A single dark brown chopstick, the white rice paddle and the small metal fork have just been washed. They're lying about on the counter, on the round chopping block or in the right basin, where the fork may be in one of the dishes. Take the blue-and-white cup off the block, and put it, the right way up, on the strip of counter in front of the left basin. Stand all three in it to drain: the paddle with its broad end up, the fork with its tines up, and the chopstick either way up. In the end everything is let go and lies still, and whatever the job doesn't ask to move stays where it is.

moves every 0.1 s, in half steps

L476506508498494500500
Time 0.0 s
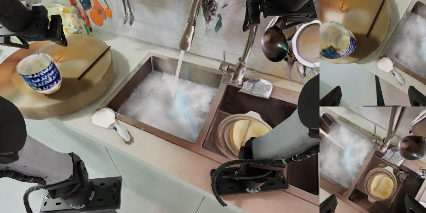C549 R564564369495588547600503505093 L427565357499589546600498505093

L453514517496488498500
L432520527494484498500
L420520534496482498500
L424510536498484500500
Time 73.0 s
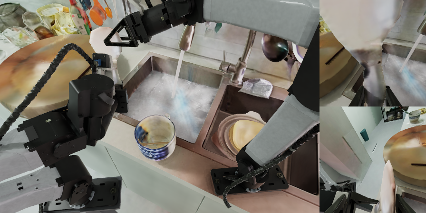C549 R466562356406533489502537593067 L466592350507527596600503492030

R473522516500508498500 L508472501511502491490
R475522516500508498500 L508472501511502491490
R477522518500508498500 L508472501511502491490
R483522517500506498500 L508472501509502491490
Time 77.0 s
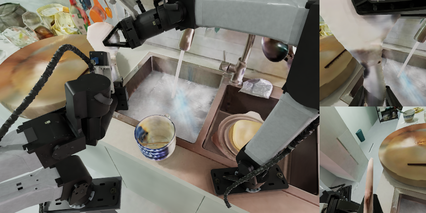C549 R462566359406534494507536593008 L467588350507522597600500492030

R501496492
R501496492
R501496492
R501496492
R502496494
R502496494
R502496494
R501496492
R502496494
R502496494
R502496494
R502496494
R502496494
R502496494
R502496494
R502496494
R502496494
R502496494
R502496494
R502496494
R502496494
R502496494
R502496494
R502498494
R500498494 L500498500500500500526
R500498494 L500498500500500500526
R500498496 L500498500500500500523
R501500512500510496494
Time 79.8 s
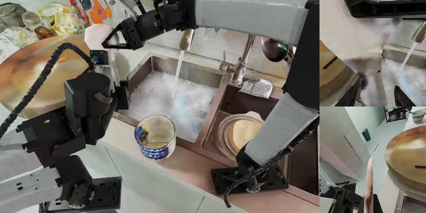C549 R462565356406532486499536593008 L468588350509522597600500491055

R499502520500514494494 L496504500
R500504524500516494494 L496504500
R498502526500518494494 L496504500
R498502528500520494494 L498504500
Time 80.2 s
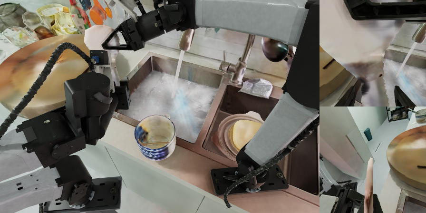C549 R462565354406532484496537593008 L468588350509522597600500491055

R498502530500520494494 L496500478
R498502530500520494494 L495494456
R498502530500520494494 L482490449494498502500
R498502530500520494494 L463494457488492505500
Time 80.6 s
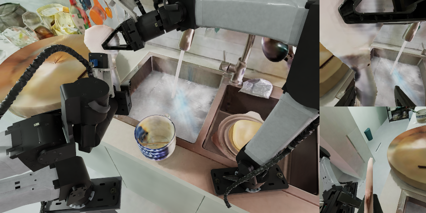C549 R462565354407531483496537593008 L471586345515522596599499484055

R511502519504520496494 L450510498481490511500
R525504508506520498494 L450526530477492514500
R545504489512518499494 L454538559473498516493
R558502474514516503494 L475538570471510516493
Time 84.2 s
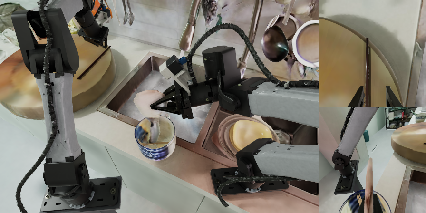C549 R490594330403524491495519598008 L436610427505592539592511463032

R498524524502512496494 L482532495484500505500
R500524524502512496494 L481534491484500505500
R500522522502512496494 L483534491484500505500
R500522522502512496494 L483534489486500505500
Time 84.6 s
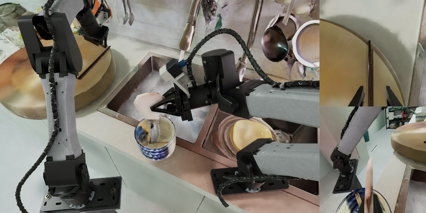C549 R490596330403524491495519598008 L436610429504593537592511462032

R500518522502512496494 L485532487486498505500
R500514522502512496494 L485530485488498503500
R500510522502512496494 L487526487488498503500
R500510522502512496494 L487526489490498503500
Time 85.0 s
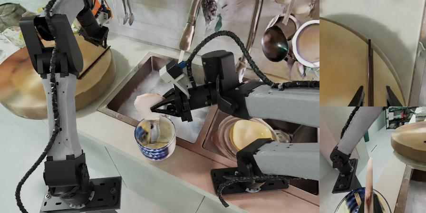C549 R490597330403524491495519598008 L435611428504593536592511462032

R500512522502512496494 L487526489490498503500
R500512522502512496494 L487528487490498503500
R500512522500512496494 L487528487490498503500
R500512522500512496494 L487528489490498503500
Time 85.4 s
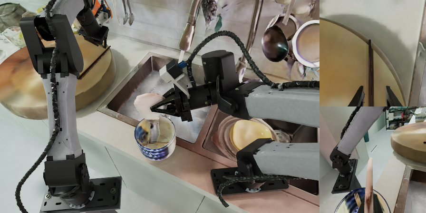C549 R490597331403523491495518598008 L435611429504593536592511462032

R500514522500512496494 L487528487490498505500
R499514520500512494494 L487528487490498505500
R499514520500512494494 L487528487490498503500
R501512520500512494494 L487528489490498503500
R502512522500512494494 L487528487490498503500
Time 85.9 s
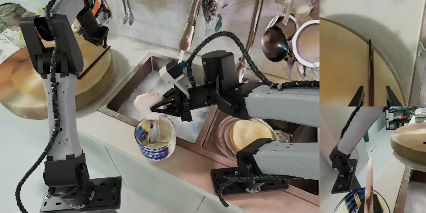C549 R490597331403523491495517598008 L435611429504593536592511462032

R501512520500512494494 L487528489490498503500
R501512520498512494494 L487528489490498503500
R499512520498512494494 L487528487490498503500
R501512520498512494494 L487528489490498503500
R501512520498512494494 L487528489490498503500
R501512520498512494494 L487528489490498503500
R499512520498512494494 L487528489490498503500
R501512520498512494494 L487528489490498505500
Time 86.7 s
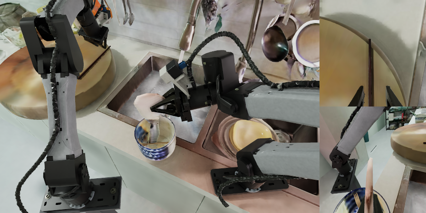C549 R490597331403523491495517598008 L435611428504594535592510462032

R501512520498512494494 L487526489492498503500
R499512520498512494494 L491518493494500502500
R499512520498512494494 L495514492
R499512520498512494494 L498512494
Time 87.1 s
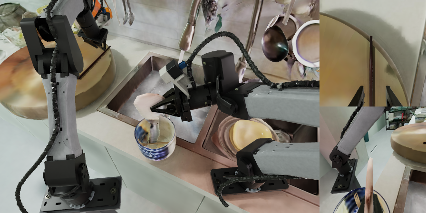C549 R490597331403523491495517598008 L434613428503594534592510463032

R501512520498512494494 L498512494
R501510520498512496494 L498512494
R501510518500510496494 L498512494
R501508516500510496494 L498512494
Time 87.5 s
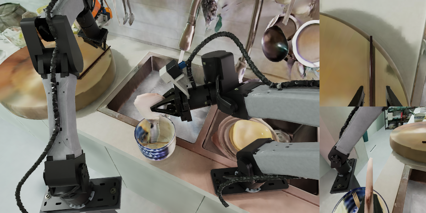C549 R490597331403524492496518598008 L434613428503594534592511463032

R499508516500510496494 L498512494
R501508514500508496494 L498510494
R501506514500508496494 L500510494
R501506514500508496494 L500508496
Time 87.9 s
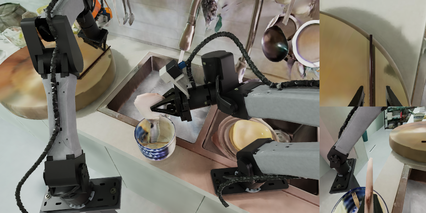C549 R490598331403524492497517598008 L434613427502594533592511462032

R501506514500508496494 L500506496
R501506514500508496494 L500504498
R499506514500508496494 L500504498
R501506514500508496494 L500504498
R501506514500508498540 L500504498
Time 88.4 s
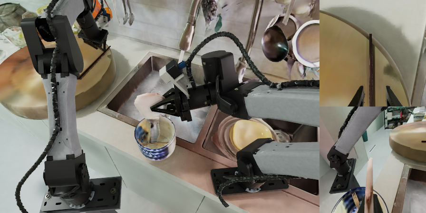C549 R490598331403524492497518598014 L434614427502595532592511462032

R501506512500508498540 L500504498
R501506512500508498540 L500504498
R501508512498508496525
R501508512498508496517
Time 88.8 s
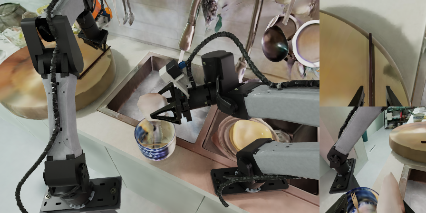C549 R490598332403524492497517598067 L434614427502595532592511462032

R501508512498508496506
R501508512498508496500
R501508512498508496500
R501508512498508496500
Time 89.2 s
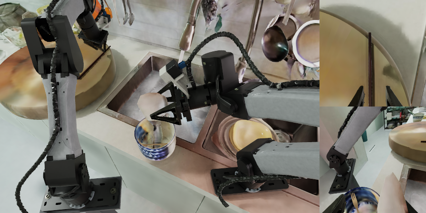C549 R490598332403524493497517598070 L434614427502595532592510462032

R501506510498506496500
R501506508
R500504506
R500502504
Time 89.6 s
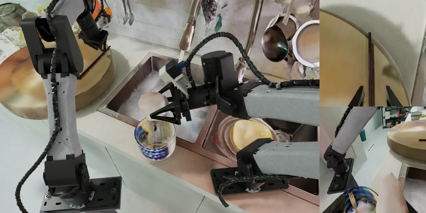C549 R490598333403525495499518598070 L434614427502595531592510462031

hold
L496504500
L494508500
L494510500
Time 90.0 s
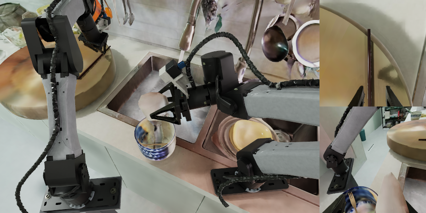C549 R490599333403526495499518598070 L433617426502595530592509462031

L492502505
L492498507506502502500
L495494508506502502500
L493492509508502501500
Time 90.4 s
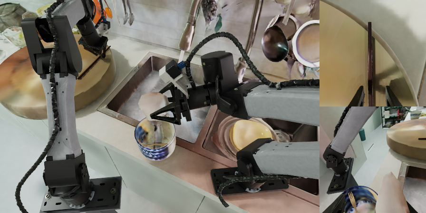C549 R490599333404526495500518598070 L432621426502596529592509462031

L493490509508502501500
L494492506508502499500
L494488506508500499500
L494492504506500500500
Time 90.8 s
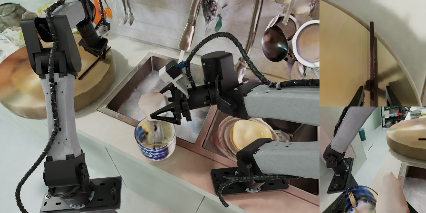C549 R490599333404526495500519598070 L432622426502596529592509462031

L492494505
L500500500500500500500
L500500500
hold
hold
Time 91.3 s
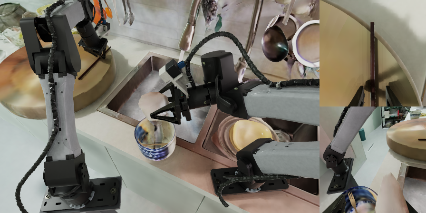C549 R490599333404526495500518598070 L432622426503595530592509462031

L500500500500500500468
L500502500500500500468
L500502500500500500489
L500502500500500500495
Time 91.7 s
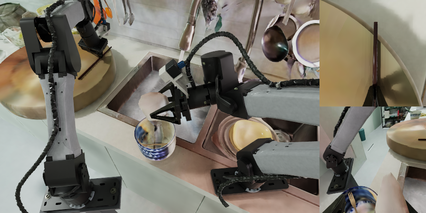C549 R490599333404526495500518598070 L432622426503595530592509462006

L500502500500500500495
L500502500500500500495
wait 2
L500490500
L500478500
L501458488
L502440478
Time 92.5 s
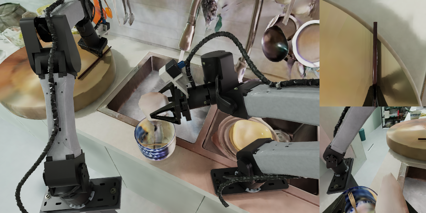C549 R490599333404526495500518598070 L431622426503596529592509462006

L503446480
L503448484
L501450490
L502452494506500500495
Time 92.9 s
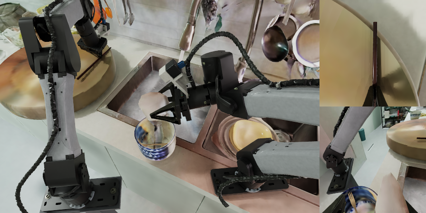C549 R490599333404526495500518598070 L432621424503596527592508461006

L502452496508500501495
L500452496508500501495
L500452498508500501495
L500452500508500501495
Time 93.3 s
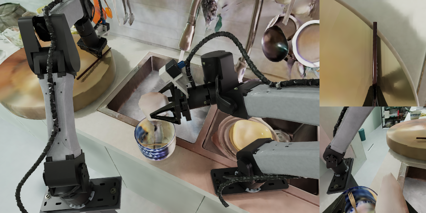C549 R490599333404526495500518598070 L432621423503596526592508461006

L500452500508500501495
L500454500508500499495
L502452502508500499495
L502454502508500499495
L500452502508500501495
L500452502508500501495
L500452502508500501495
L500452504510500501495
L500452504510500501495
L500452504510500501495
L500452504510500501495
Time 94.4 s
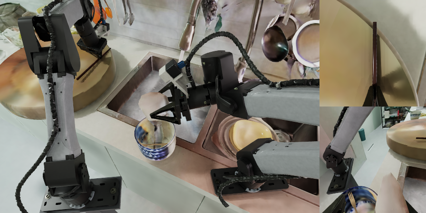C549 R490599333404526495500518598070 L432621423503597526592508461006

L502452504510500501495
L502456504508500501495
L502468502506500500495
L502480502
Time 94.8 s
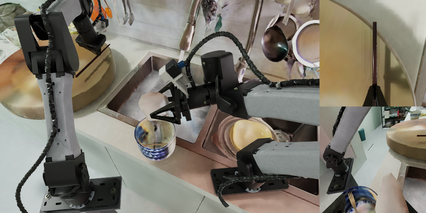C549 R490599333404526495500518598070 L432617423503596529592509462006

L502484500
L502484500
R516492501 L505474490506500500495
R534486502 L510464477510502497495
